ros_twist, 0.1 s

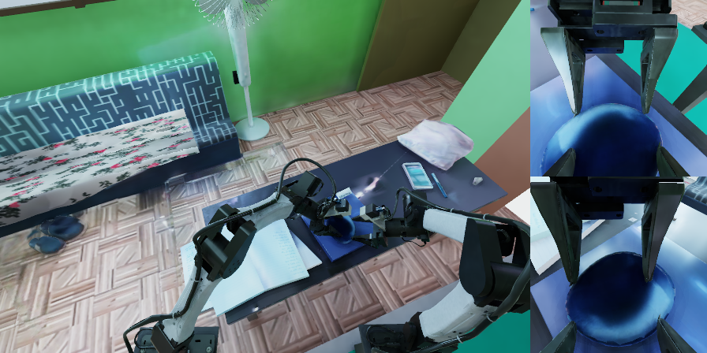R 317 -229 60, 25 82 -51, 96 -28 2, 64. L 327 -173 67, -24 -82 -52, -96 28 0, 64. Camera -40 50 802, 62 2 -79, -1 -100 -3

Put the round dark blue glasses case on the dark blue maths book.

right_twist: {linear: {x: 0.003, y: 0.004, z: 0.003}, angular: {x: 0.00, y: 0.00, z: 0.00}}
right_gripper: {position: 0.063}
left_twist: {linear: {x: 0.003, y: -0.003, z: 0.002}, angular: {x: -0.02, y: 0.00, z: 0.05}}
left_gripper: {position: 0.063}
